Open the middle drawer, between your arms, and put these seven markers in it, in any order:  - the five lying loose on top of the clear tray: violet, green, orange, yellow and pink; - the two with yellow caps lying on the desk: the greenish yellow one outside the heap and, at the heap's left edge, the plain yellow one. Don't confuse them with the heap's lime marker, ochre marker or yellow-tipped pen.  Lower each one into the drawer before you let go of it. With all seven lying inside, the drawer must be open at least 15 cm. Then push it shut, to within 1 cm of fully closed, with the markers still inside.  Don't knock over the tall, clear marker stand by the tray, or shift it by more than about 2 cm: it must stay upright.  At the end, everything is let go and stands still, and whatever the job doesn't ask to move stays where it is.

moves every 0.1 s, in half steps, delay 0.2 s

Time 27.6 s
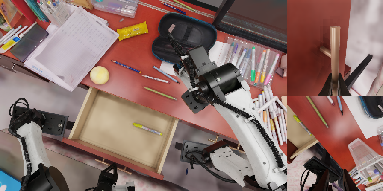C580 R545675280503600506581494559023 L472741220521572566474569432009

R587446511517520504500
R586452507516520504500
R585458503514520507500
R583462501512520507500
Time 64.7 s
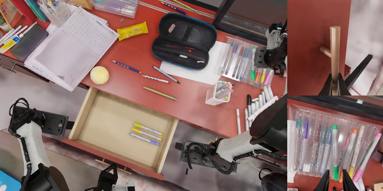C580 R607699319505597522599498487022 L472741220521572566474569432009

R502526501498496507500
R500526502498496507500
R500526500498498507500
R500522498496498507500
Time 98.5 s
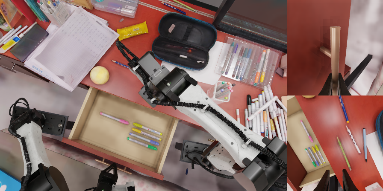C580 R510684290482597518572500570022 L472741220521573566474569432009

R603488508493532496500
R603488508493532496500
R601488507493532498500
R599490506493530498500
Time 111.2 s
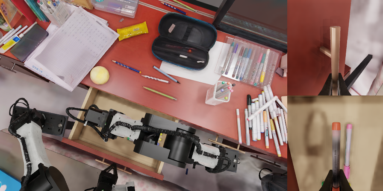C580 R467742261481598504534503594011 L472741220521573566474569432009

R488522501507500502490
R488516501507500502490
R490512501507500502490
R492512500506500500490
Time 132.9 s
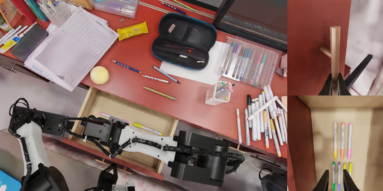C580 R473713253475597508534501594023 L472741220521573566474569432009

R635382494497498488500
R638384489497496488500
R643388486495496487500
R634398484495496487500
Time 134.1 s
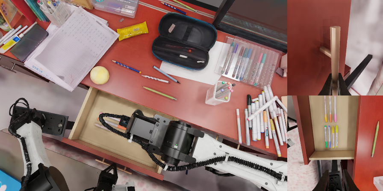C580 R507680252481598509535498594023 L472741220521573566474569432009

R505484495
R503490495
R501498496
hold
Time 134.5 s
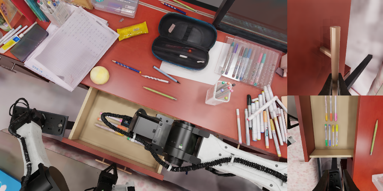C580 R509677251480598508534499594023 L472741220521573566474569432009

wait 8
L505500511
L510500522
L518500545
L525500566
L533498589
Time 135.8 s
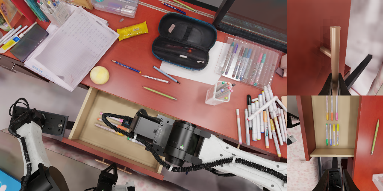C580 R509677251480598507533500594023 L472741220521574564474568431009

L543498604
L546498614
L546498616
L542498615506500499491
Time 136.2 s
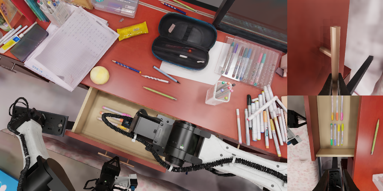C580 R509677251480598507533500594023 L476741230521575563474567430009

L542498615506500499491
L544498615506500499491
L543498613506500499491
L543498613508502498491
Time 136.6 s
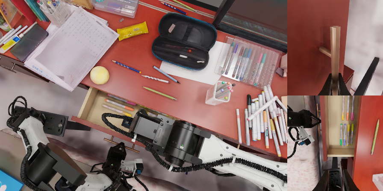C580 R509677251480598507533500594023 L481741244520575563473566430009

L544498615507502496492
L543498611507502496491
L541498603507502496491
L535498588509502496491
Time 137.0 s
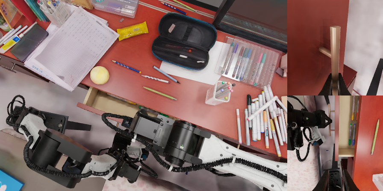C580 R509677251480598507533500594023 L486741260519576562473565429009

L532498576509502494491
L528498567509504494491
L526498559509504494491
L525498556509504494491
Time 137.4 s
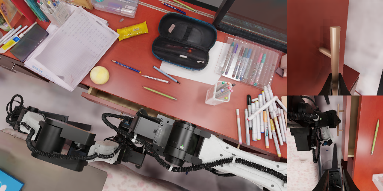C580 R509677251480598507533500594023 L489741267518576562473565429009

L521498550509502494491
L521498548509502494491
L520498546509502494491
L520498544509504494491
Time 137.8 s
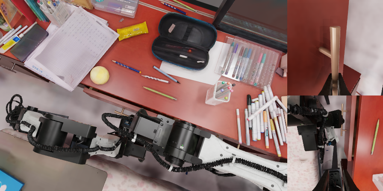C580 R509677251480598507533500594023 L490741270519576562473565429009

L520498544509504494491
L520498544509504494491
L519498541509502494491
L517498535509502494491
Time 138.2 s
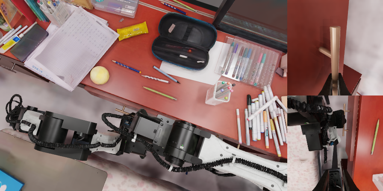C580 R509677251480598507533500594024 L491741273519576562473565429009

L516498531509502494491
L516498531509502494491
L516498531509502494491
L516498531509502494491
L513498528509504494491
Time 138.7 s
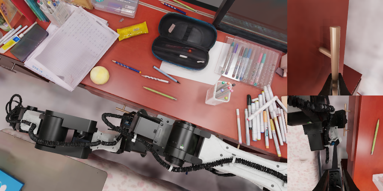C580 R509677251480598507533500594024 L492741274519576562473565429009

L512498522509504494491
L509498512507502494491
L507498504505502497491
L505498503
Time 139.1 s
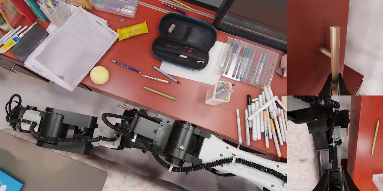C580 R509677251480598507533500594024 L493741277520575563473566430009

L504498501
L504498501
L504498501
L504498501
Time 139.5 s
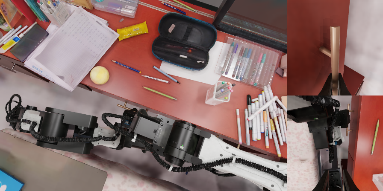C580 R509677251480598507533500594024 L493741277521574563474567430009

L504498501
L504498501
L504498501
L504498501
L504498501
L504498501502500500519
L504498501502500500519
L504498499499498496515
L509508485485492489500
L509508485484492487500
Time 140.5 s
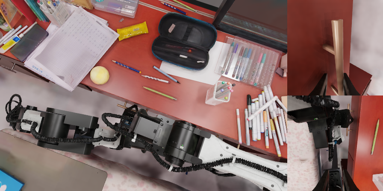C580 R509677251480598507533500594024 L492740279520570569467571438027

L509508485484492487500
L502486467484492487500
L494466446485492489500
L488444431485496491500
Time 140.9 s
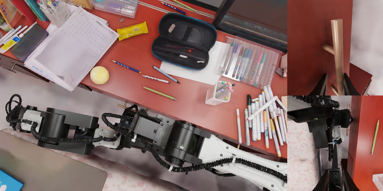C580 R509677251480598507533500594024 L492740279520570569470571437027

L489424418487498491500
L499436438487496489500
L501462463488494493500
L497484482489494497500
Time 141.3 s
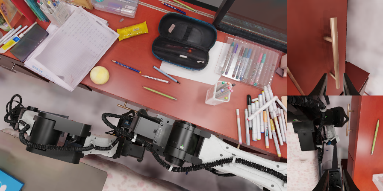C580 R509677251480598507533500594024 L490732270522570568470571436027

L497490488489494497500
L503490487488496495500
L507490486488496495500
L509490485490498494500
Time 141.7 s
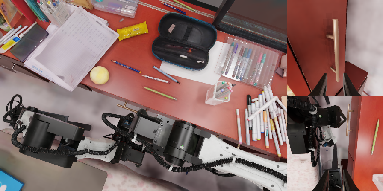C580 R509677251480598507533500594024 L489731270520570568471571436027

L509492485490498494500
L506496490493500496500
L503500495
hold
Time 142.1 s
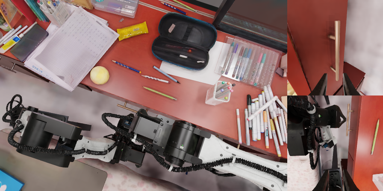C580 R509677251480598507533500594024 L489730268521573566474569432027

hold
hold
hold
hold
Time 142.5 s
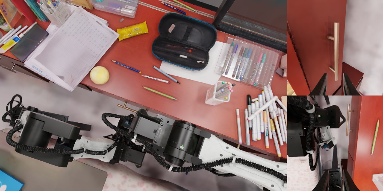C580 R509677251480598507533500594024 L489730268521573565474568431027

hold
hold
hold
hold
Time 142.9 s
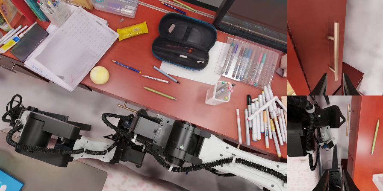C580 R509677251480598507533500594024 L489730268521573565474568431027

hold
hold
hold
hold
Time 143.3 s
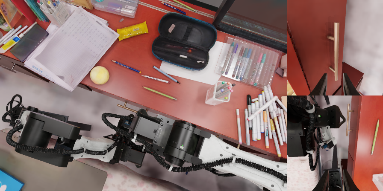C580 R509677251480598507533500594024 L489730268521573565474568431027

hold
hold
hold
hold
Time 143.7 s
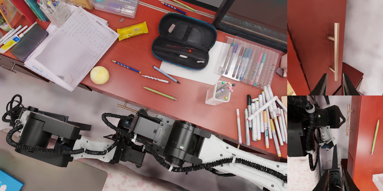C580 R509677251480598507533500594024 L490730268521573565474568431027

done
